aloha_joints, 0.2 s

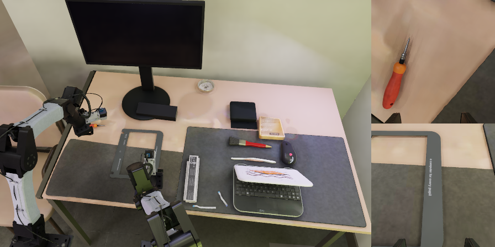R joints 32 66 17 9 26 19, 288 -135 70, 82 1 -57, 1 -100 1, 52. L joints -6 117 93 -45 5 57, 468 168 81, 34 -12 -93, -85 -46 -25, 51. Camera -288 -311 1076, 63 5 -77, 7 -100 0
[-0.103, 2.035, 1.620, -0.794, 0.080, 0.994, 0.56, 0.562, 1.150, 0.303, 0.161, 0.449, 0.330, 0.56]

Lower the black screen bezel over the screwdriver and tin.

[-0.061, 2.182, 1.904, -0.979, 0.059, 1.227, 0.57, 0.572, 1.152, 0.290, 0.181, 0.475, 0.342, 0.56]
